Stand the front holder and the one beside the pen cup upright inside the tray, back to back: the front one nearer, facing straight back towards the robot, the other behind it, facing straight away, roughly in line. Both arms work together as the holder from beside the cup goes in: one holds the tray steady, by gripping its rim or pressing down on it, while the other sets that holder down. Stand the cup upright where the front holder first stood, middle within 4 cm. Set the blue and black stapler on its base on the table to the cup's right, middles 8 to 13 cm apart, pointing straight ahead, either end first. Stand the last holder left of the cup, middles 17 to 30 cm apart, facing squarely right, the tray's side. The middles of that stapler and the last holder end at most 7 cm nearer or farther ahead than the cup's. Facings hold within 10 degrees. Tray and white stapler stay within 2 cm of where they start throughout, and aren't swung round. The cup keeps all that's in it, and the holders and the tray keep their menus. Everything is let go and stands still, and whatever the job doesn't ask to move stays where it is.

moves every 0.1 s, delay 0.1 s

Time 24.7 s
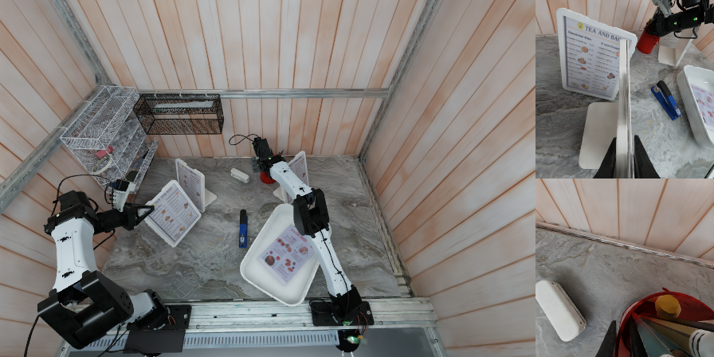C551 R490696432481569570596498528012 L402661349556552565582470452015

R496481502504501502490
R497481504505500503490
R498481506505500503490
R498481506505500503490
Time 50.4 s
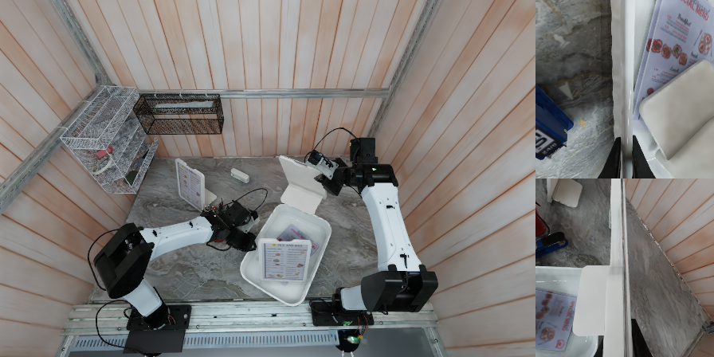C551 R542648366447568550543470585014 L487707332549587501579457456010

R478514435503454511490
R477517448501463513490
R478517459498472515490
R478508473498481515490
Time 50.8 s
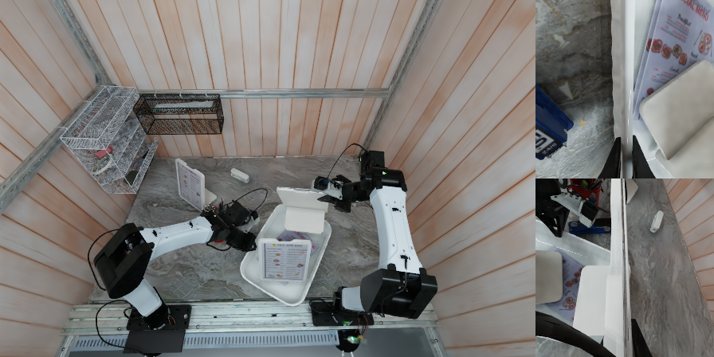C551 R542656354437570532515470594014 L487707332549587501579457456010

R480498482499487516490
R480491488499491516490
R481490489498493516490
R481491489497495516490
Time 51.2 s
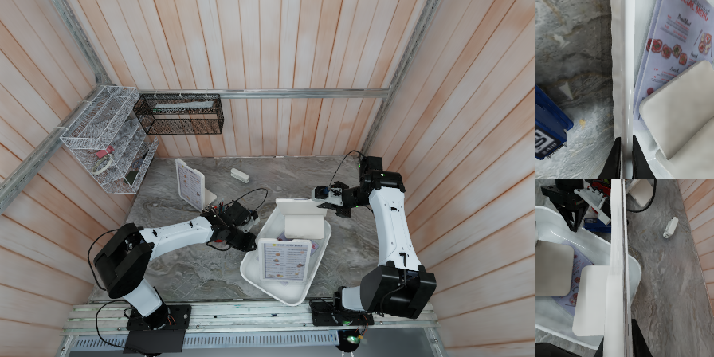C551 R542659350434570527505469595014 L487707332549587501579457456010

R481491490496495517490
R483490491496496516490
R485489494498497514490
R488501501502498511490
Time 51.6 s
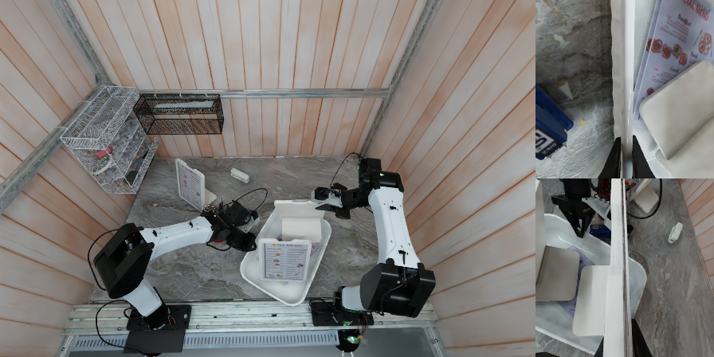C551 R540659349430567522504473596014 L487707332549587501579457456010

R491515507507498509490
R494530508507499506490
R495533508508499505490
R496527507509499504490
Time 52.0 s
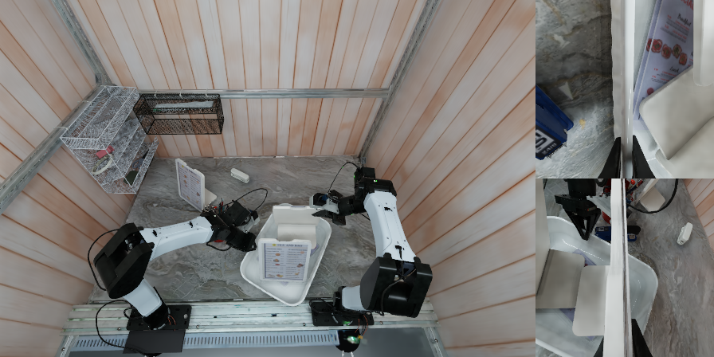C551 R538672347426565519505478597014 L487707332549587501579457456010

R496523506508499504490
R496514505507500504490
R496510503506500503490
R498505502504500502490
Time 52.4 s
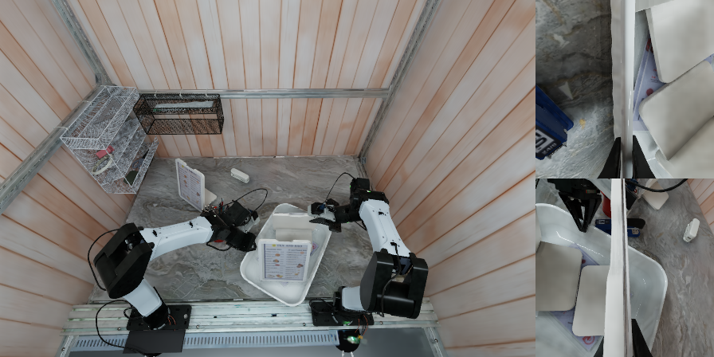C551 R537679348424561520505474597014 L487707332549587501579457456011

R499503502
R500502501
R500502501
R500502500
R500502500
R500502500
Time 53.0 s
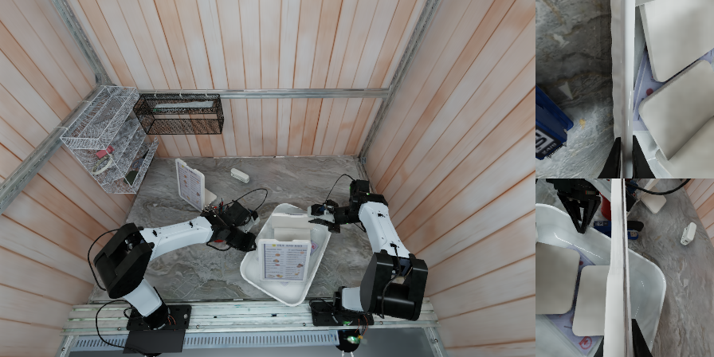C551 R537679348423560521505473596014 L487707332549587501579457456011

hold
hold
hold
hold
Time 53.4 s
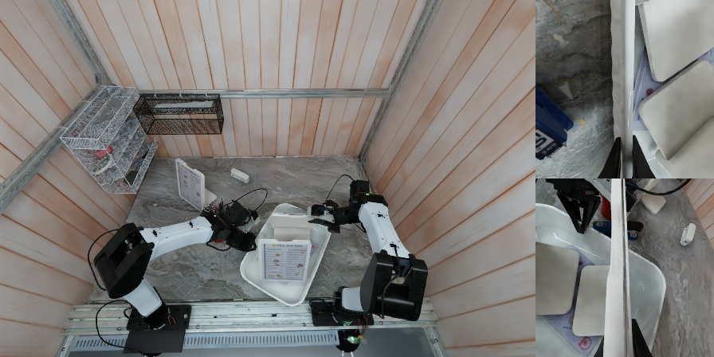C551 R537680348423560522506473596014 L487707332549587501579457456011

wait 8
R500497501502500501540
R498492502503499502540
R507484496500505502540
R516476490497511503515
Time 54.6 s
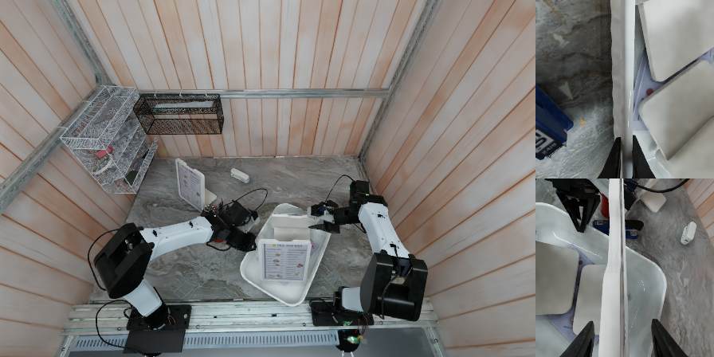C551 R537680348423560522506473596058 L487707332549587501579457456011

R523465484498517503509
R524458478498519503500
R519455476500517503500
R515456477501516503500
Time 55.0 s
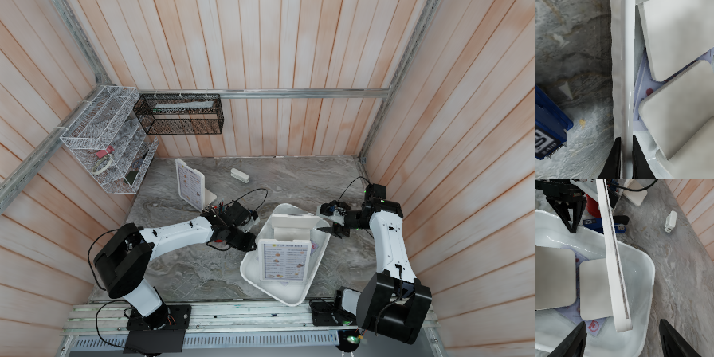C551 R545672344429560536523473593066 L487707332549587501579457456011

R510465481502512503500
R507471485502509502500
R502479491502505502500
R499485496501502502500
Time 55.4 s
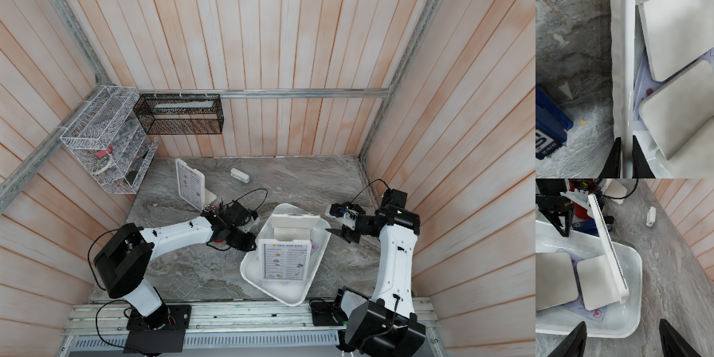C551 R550663338435560548537470588066 L487707332549587501579457456011

R497489498
R498490500
R498490500
R498489500502499502500
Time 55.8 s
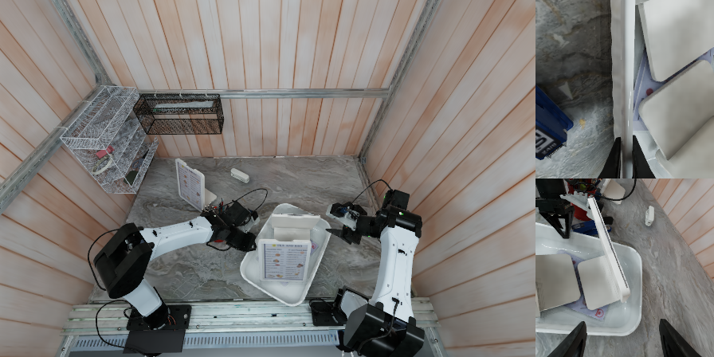C551 R550662338436560548538471588066 L487707332549587501579457456011

R498491500
R498494500
R498496500
R498497501
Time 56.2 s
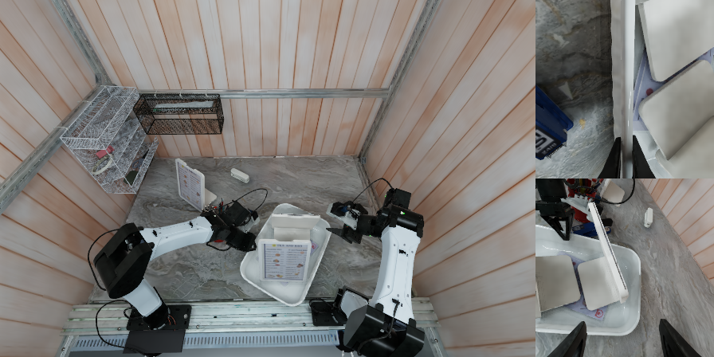C551 R550660338435559548538471588066 L487707332549587501579457456011

R499498501
hold
hold
hold
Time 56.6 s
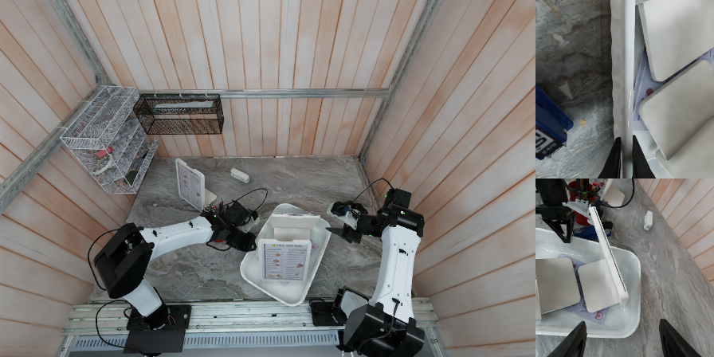C551 R550660338434558548538471588066 L487707332549587501579457456011

hold
L500502499500500500540
L499503498499500500540
L487492499503506502539
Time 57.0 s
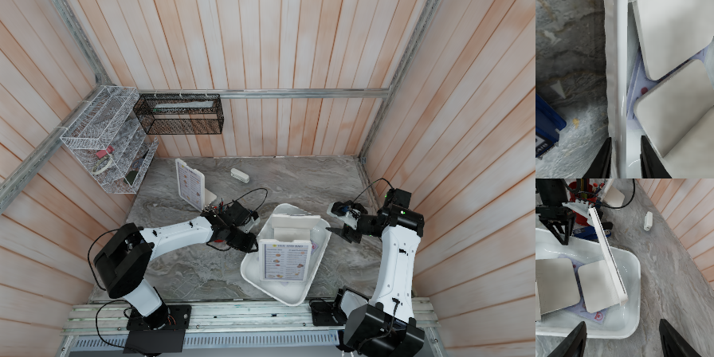C551 R550660338434558548538471588066 L489706330553585496576450458049

L473482501507512504517
L466462512514514503509
L464446525521513500500
L466438536527511498500
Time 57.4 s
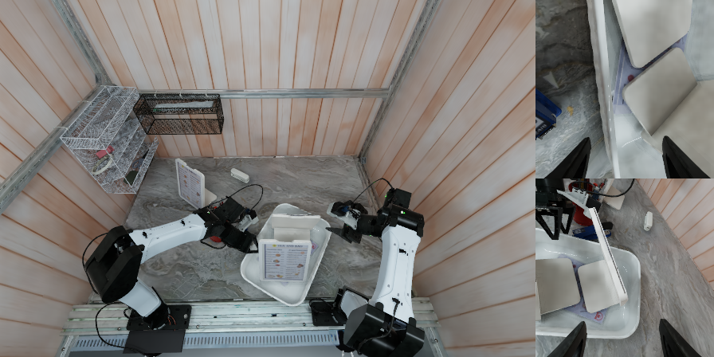C551 R550660338434558548538471588066 L484695331558581494569447451066

L466440539529509499500
L462450542529505502500
L460457545528502503500
L456467547526498505500
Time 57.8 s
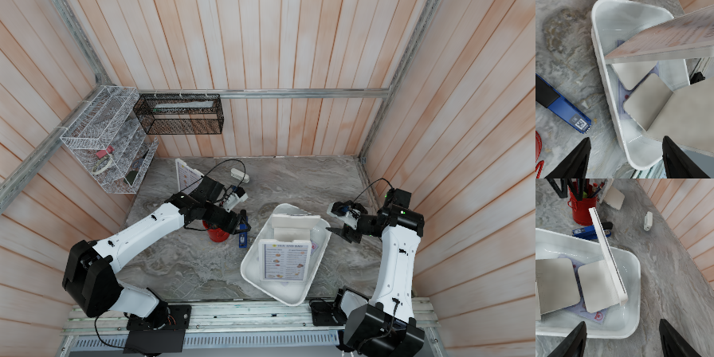C551 R550660338434558548538471588066 L477675344568573511561453436066

L454473548524495506500
L448483551521492508500
L443489554519489508500
L437499556517487509500
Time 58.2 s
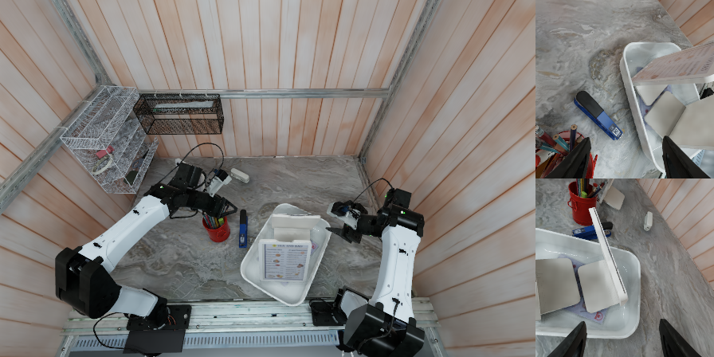C551 R550660338434558548538471588066 L464667358568568527565461435066

L434508557516486509500
L433522554515489511500
L432534551515492514500
L432549542514496518500
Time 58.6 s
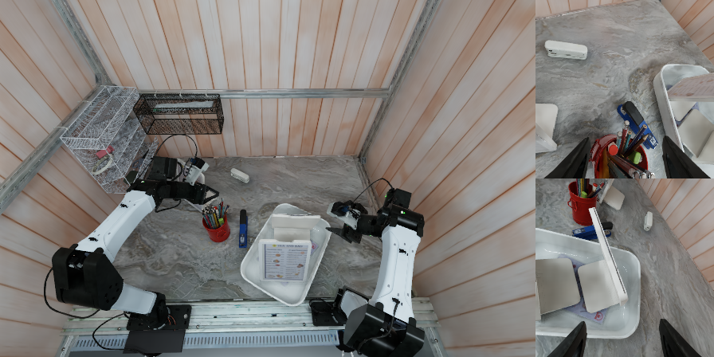C551 R550660338434558548538471588066 L445669373563564544574467441066

L433557536515499520500
L436561528514501522500
L438562524514502523500
L446557518511503523500
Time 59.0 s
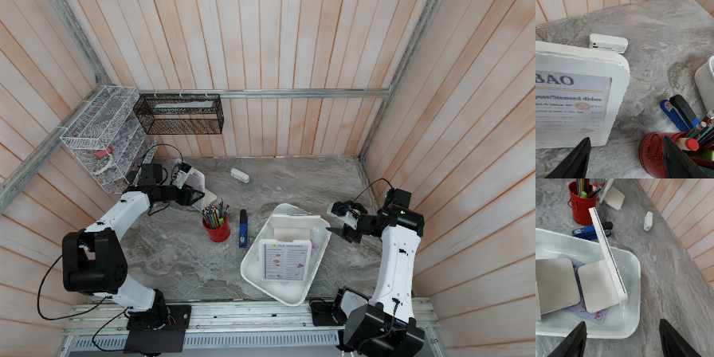C551 R550660338434558548538471588066 L427685380556565551577479440066

L452552514509502522500
L462542509506502519500
L468537505504500517500
L475528503502499514500
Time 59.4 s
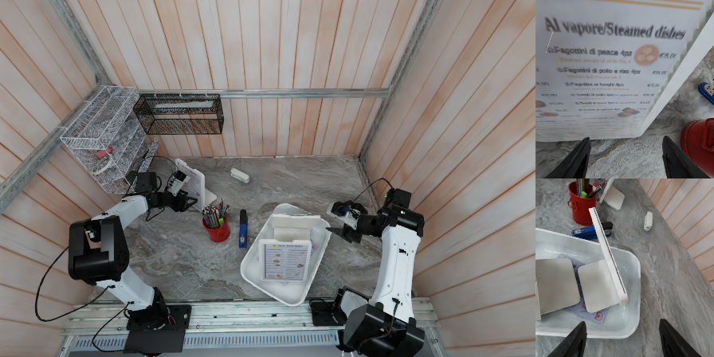C551 R550660338434558548538471588066 L418696383552566554577490437066

L480522502501499513500
L483518502500499512500
L483518501499498512500
L483518500498498511500
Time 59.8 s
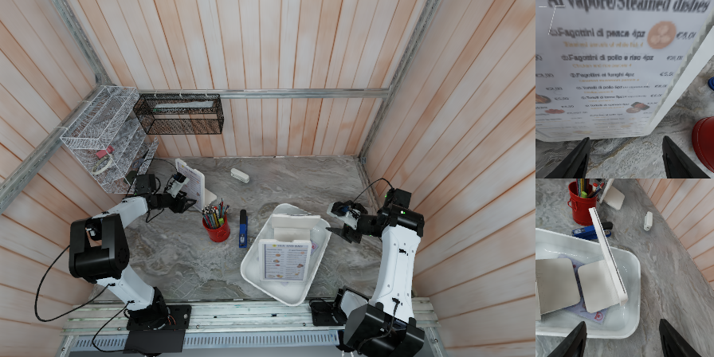C551 R550660338434558548538471588066 L418697383552566554576493436066

L484518500498497511500
L484517500498497510500
L486513500498497509500
L489509500499497507500
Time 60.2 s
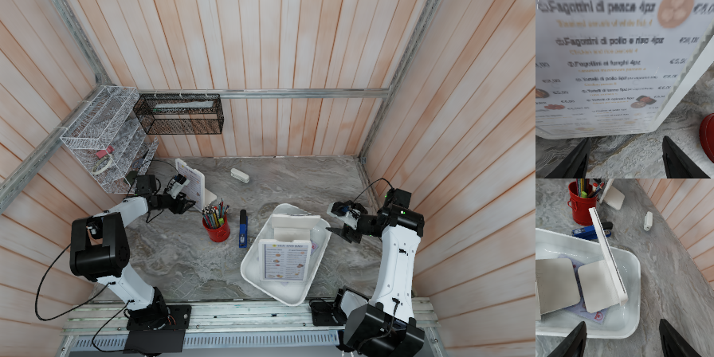C551 R550660338434558548538471588066 L415700383549569554576496436066

L492506500499497505500
L496504499499498503500
L498501500
hold
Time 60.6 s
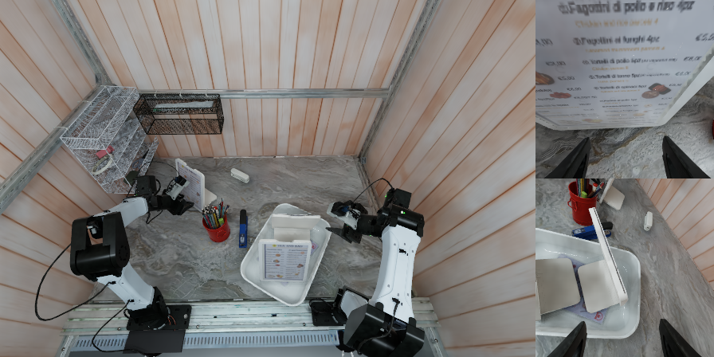C551 R550660338434558548538471588066 L413702383544572554578500437066

hold
L501498500
L502498500
L502498500
L501498500
L501498500
L501498500
L501498500
L501498500
L501498500
hold
L501498500
L502497511501484499500
L502495521501468498500
